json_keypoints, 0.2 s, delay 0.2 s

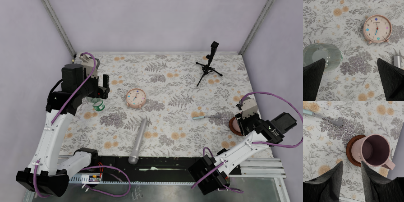R 163 -388 178, 78 11 -62, 34 -90 27, 28. L 279 248 277, 79 -20 -58, -25 -97 0, 85. Camera -183 -4 945, 51 3 -86, 2 -100 -2
{"right": {"points": [69.5, -400.9, 252.7, 154.2, -366.3, 171.4, 170.9, -409.8, 184.7]}, "left": {"points": [184.1, 272.4, 346.8, 266.1, 197.6, 277.3, 292.0, 299.0, 277.5]}}

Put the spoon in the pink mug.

{"right": {"points": [102.1, -361.2, 255.6, 163.5, -332.3, 153.7, 190.8, -369.6, 171.6]}, "left": {"points": [184.0, 272.4, 346.8, 265.9, 197.6, 277.3, 292.0, 298.9, 277.6]}}
